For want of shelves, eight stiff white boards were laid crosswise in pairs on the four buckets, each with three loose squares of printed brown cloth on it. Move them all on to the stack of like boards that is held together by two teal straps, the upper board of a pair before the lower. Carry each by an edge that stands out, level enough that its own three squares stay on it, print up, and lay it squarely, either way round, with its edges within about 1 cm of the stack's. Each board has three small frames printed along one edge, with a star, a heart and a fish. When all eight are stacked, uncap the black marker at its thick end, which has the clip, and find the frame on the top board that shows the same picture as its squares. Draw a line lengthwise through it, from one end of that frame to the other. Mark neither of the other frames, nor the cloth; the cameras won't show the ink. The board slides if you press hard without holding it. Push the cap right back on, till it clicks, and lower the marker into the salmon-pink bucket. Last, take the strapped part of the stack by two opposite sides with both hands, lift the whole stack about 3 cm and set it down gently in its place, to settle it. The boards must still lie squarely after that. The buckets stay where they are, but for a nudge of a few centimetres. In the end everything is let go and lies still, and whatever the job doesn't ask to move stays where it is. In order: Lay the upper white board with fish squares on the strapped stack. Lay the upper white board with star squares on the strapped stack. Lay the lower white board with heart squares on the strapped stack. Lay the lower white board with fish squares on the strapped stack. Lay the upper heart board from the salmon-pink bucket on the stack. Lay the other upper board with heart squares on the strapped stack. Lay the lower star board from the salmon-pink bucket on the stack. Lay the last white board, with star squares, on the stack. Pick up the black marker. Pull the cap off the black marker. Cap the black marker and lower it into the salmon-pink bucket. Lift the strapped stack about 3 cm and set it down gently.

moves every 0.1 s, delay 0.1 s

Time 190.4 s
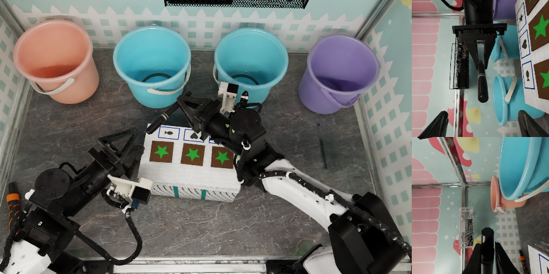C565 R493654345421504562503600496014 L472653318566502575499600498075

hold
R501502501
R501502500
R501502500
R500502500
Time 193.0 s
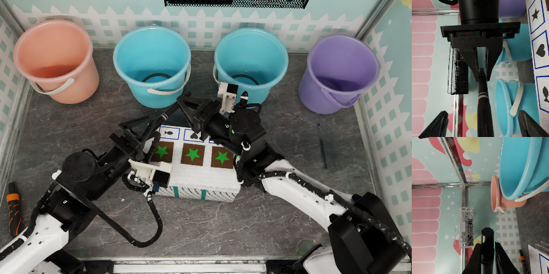C565 R493654345421504562502600497014 L481653327564501577499600499075

hold
hold
hold
hold
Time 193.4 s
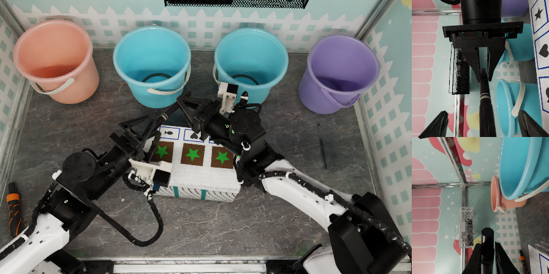C565 R493654345421504562502600497014 L481652327564500577499600500075

hold
L500501500499500500460
L500501500499500500460
L500501500499500500460
L500501500499500500463
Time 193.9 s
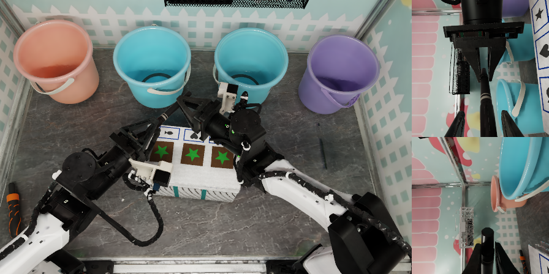C565 R493654345421504562502600497014 L481652327564500577500600500037

L500501500500500500472
L500497499501500499485
L499497499501500499485
L499497499501500499485
L500498499
L500498499
L499498499
L500498499
L500498499
L500498499
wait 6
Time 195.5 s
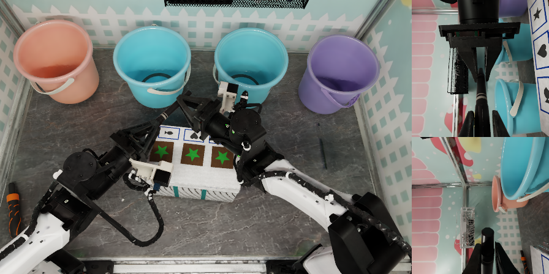C565 R493654345421503562502600497014 L481653327563501577500600499016

hold
L497499497
L495499494
L489499488
R503501502 L485499483
R503501503 L483499480
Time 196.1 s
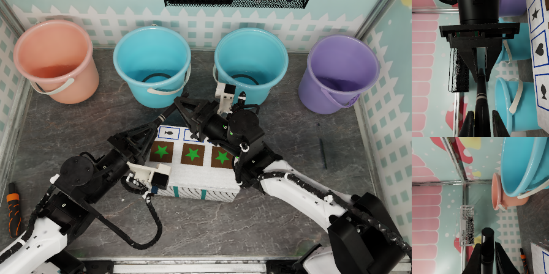C565 R491654344420503560502600497014 L480653325563500578500600500016

R508502507 L485500481
R513502513499506499490 L488500483
R516503516499508499490 L490500486499503501490
R513503513499507500490 L493500490
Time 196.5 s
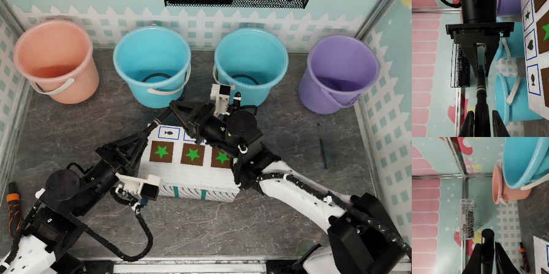C565 R489653341417503556502600498015 L474653319562500578500600500016

R510504510499506499490 L495501491
R503504504 L497502491499503501490
R496500497 L496509493497502502490
R495495495502497502490 L495517496494501504490
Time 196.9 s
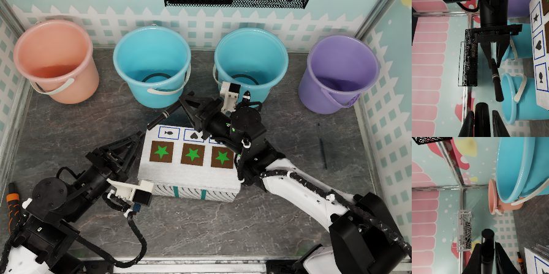C565 R494655347423507563505600495014 L472647315564493577503600506016

R494494494502496503490 L496523499492500505490
R494494494502496503490 L498527501491500505490
R495494494502496503490 L500529504490500506490
R496496495501497502490 L500530505490500506490
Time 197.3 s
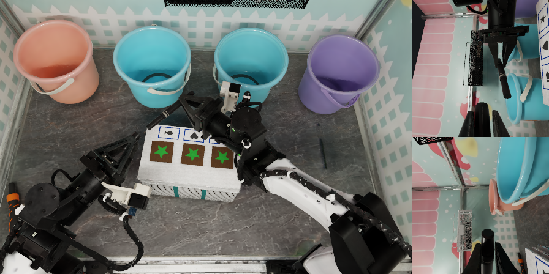C565 R494655347423506563504600496014 L471645313564490576505599509016

R497499497 L500527505490500506490
R498501498 L500527505490500506490
L500524504492500505490
R500502500 L500518502494500504490
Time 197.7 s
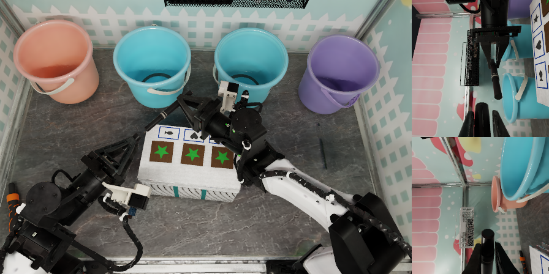C565 R493653345421504561503600498014 L470648314564494577503600505016

R500502500 L500513501496500503490
L500507501
hold
hold
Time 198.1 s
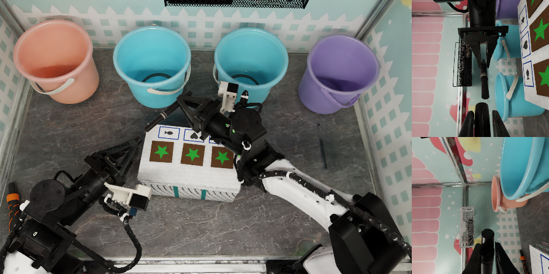C565 R493654345421504561502600497014 L470652314564500577500600500016

hold
L500498500
L500498500
L500498500
L500498500
L500498500
L500498500
L500498500
L500498500
L500498500
L500498500
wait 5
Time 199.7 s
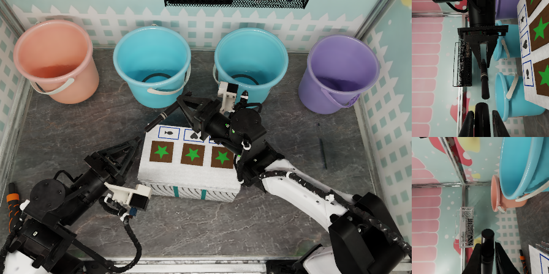C565 R493654345421504561503600497014 L470652314564499577500600501016

R502499500502500498490
R503498499505500497490
R507495497511499493490
R511491496517499490490
R514484495522498488490 L502501500498499501490
R516477493526498487490 L504502501496499503490
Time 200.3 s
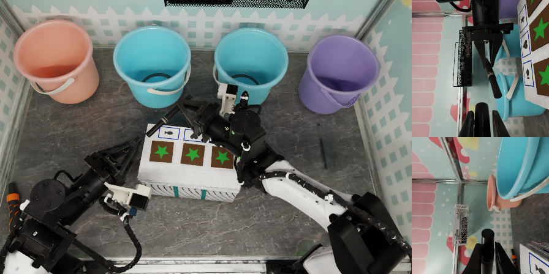C565 R493657344420507560510599503014 L470652314564499577500600501016

R519471492528498486490 L507506503490498507490
R519471491529498486490 L510508504486497511490
R518474491529497485490 L512510505482496514490
R518478492528497484490 L511517505480494516490
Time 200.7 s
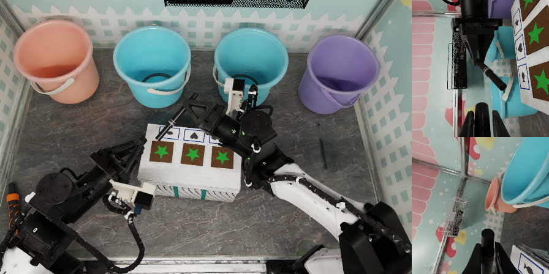C565 R498652342419503559523594526014 L474652315564509576495600493016

R517480492528497484490 L510523505478493518490
R517479491528497484490 L508526504477493519490
R517479490528497484490 L505527503478493517490
R517479490528497484490 L502525501481493515490
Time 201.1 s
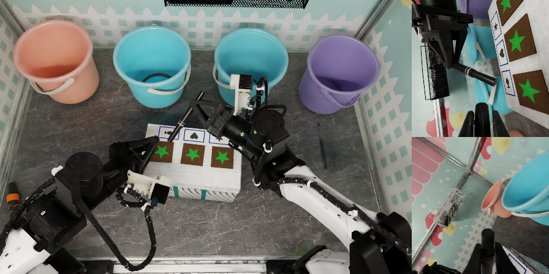C565 R502649341418502557535581548014 L480657317558534574479594473016

R517480489528498484490 L499527499486494511490
R517482489528497484490 L498528497489495507490
R517482489528497484490 L496522497493497504490
R517482490527497484490 L497518497496498502490
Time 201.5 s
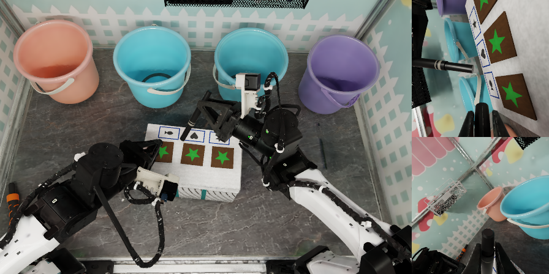C565 R506645339416500554543561567014 L481663318550548572471587461016

R516482489527497484490 L498515497496499502490
R516482489527497484490 L499510498497499501490
R515485490526498485490 L500504499
R514488491524498486490 L500504499
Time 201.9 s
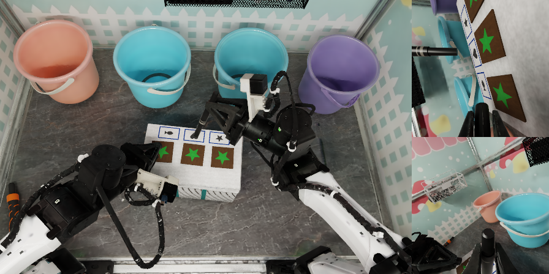C565 R511642337414501552548536580014 L480666318549551571470586459016

R510493492518498490490 L500504499
R508498494513499493490 L500504499
R506502495508499496490 L500504499
R506501496507500498490 L500503499
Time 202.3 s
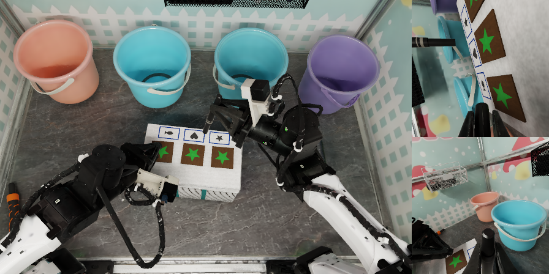C565 R513643336413502550549519585014 L480667318549551571470586459016

R505498497506500500490 L500503499
R505496498506501501490 L500502499
R505493499506501501490 L500502499
R505491499505501501490 L500502499
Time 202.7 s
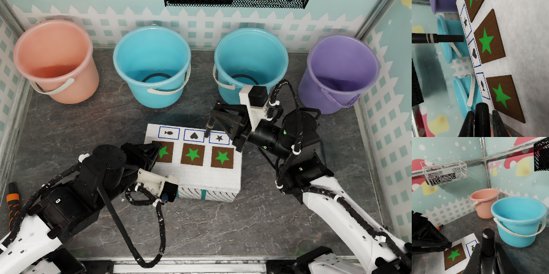C565 R513646335413503549549517585014 L480667318549551571471586458016

R504489500505501501490 L500502499
R504489500505501501490
R504489500505501501490
R504489500505501502490
